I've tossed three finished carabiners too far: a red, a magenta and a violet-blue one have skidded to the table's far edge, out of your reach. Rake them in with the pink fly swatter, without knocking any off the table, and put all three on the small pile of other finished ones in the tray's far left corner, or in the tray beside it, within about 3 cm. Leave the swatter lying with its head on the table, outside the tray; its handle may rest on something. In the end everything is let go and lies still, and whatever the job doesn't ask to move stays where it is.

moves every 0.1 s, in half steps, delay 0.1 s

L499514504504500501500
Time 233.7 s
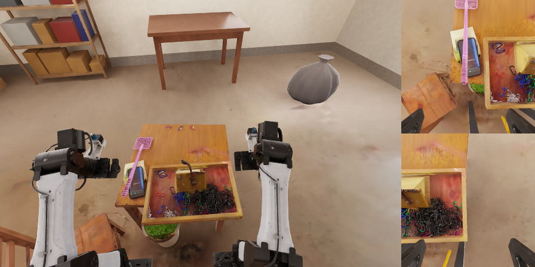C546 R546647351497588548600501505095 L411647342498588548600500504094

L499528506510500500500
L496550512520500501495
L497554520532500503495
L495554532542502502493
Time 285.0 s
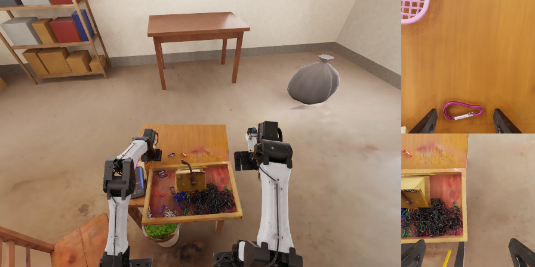C546 R546648351497588548600501505095 L429722408496596529600503505065

L495516505
L497512506
L497510506
L497512504
L497512504
L497510504
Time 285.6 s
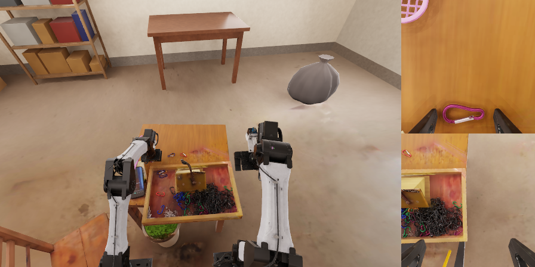C546 R546648351497588548600501505095 L429723409496596529600503506065

L497510504
L498510502
L498510502
L498510502
L498510502
L498516500498498502500
L498522498496498501500
L499528496
L497530493494498501500
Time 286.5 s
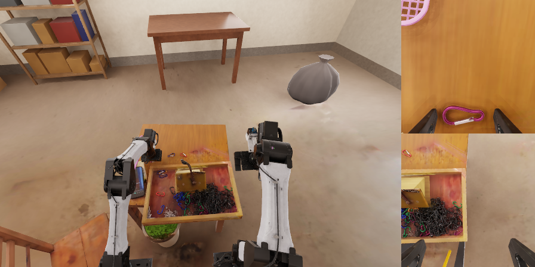C546 R546648351497588548600501505095 L429723409496596529600502506065

L497530491494498501495
L497530491492498501495
L497530491492498501494
L496530489492498501494
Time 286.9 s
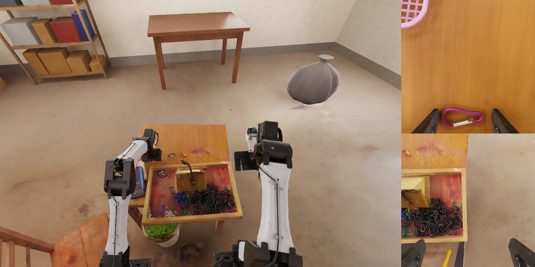C546 R546648351497588548600501505095 L429723410497595530600502506060

L496530487492498501494
L494530485491498503494
L494530485491498503494
L494530485491498503494
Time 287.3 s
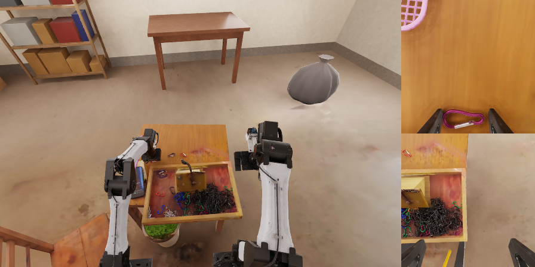C546 R546648351497588548600501505095 L429723410497595530600501506052

L494530485491498503494
L494530485491498503494
L494530485491498503494
L494530485491498503494
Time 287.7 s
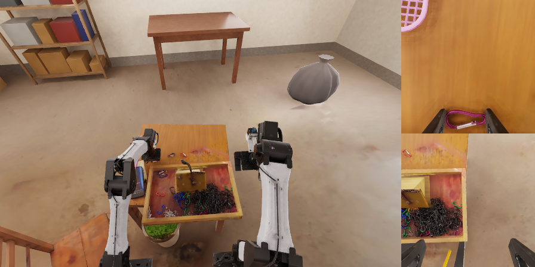C546 R546648351497588548600501505095 L429723410497595530600501506046

L494530485491498503495
L494530485491498503507
L494530485491498503500
L494528485491500503500
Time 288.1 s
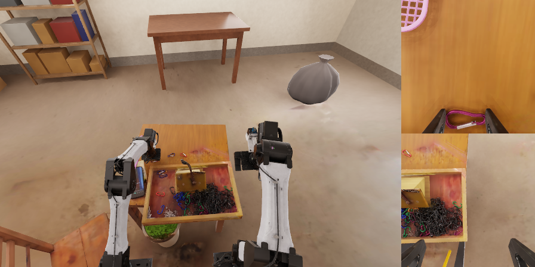C546 R546648351497588548600501505095 L429723410497595530600501506046

L496528485491500503500
L496528485491500503500
L494528485491500503500
L494528485491500503500
L494528485491500503500
L496528485491500503500
L499506480491500503500
L504484474491500503500
L511440465491500503500
L519396454491500503500
L525366445
L538340451
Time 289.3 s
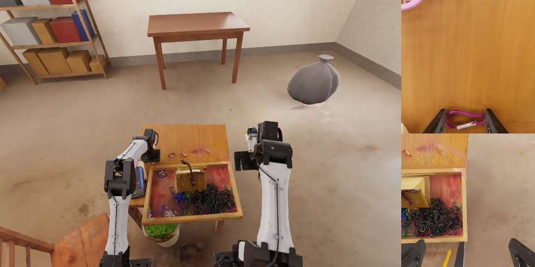C546 R546648351497588548600501505095 L429722405496597523600503507046

L533356473512502500500
L539384468514502498500
L544418454512502498500
L553444435509504497500
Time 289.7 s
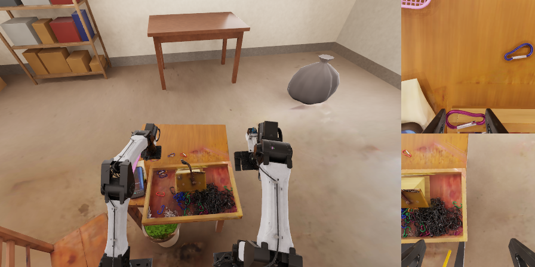C546 R546648351497588548600501505095 L434708399496597523600503506046

L562448437513506496500
L555456456519506497500
L545466473521502495500
L527486496521500495500
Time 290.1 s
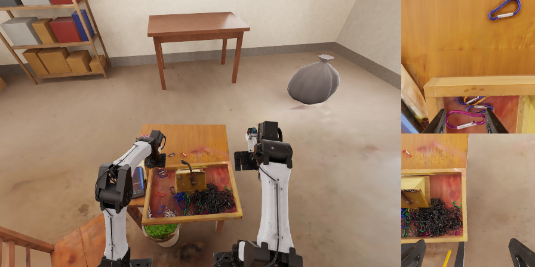C546 R546648351497588548600501505095 L443709387497598520600503503046

L515506508519500497500
L509504518519500497500
L509498522519500497500
L509484522516500499514
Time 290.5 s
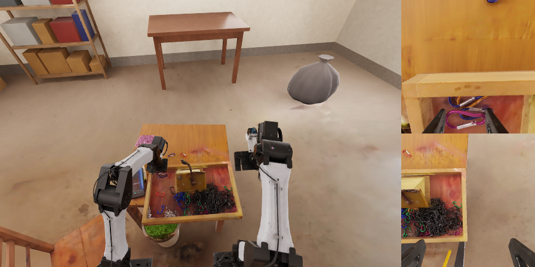C546 R546648351497588548600501505095 L444715384498598522600502503046

L509476520514500498512
L508474515512500500507
L508474511510502500500
L507476507508502499500
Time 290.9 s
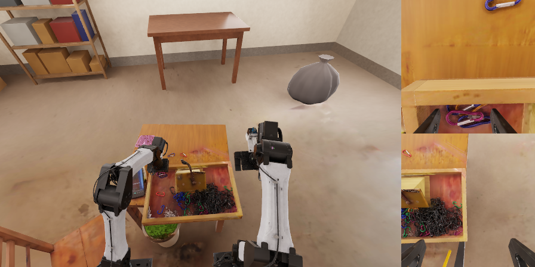C546 R546648351497588548600501505095 L444716386498597525600501504058

L507476507508502499500
L507452505508502499500
L507428505508502499500
L510404516510498500500
L513380530516494500500
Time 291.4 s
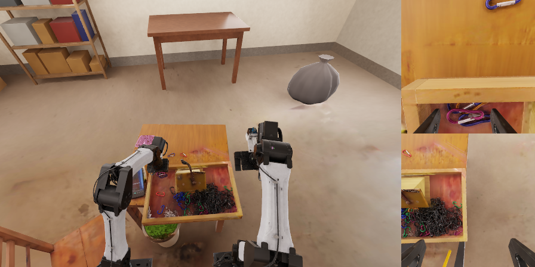C546 R546648351497588548600501505095 L444714386498597524600501504058

L518398553522482501500
L520432564524474504500
L521472572523466506504
L519500576521462507500
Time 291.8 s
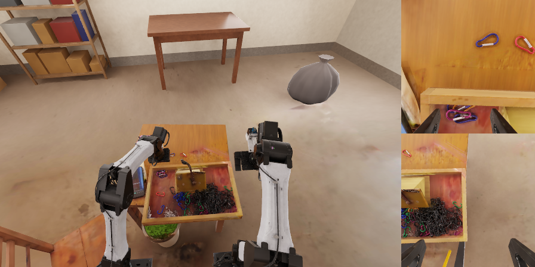C546 R546648351497588548600501505095 L447703395495594534599501512058

L517504584525458508505
L518490594531456509500
L516484594533460509500
L512486581531466509500
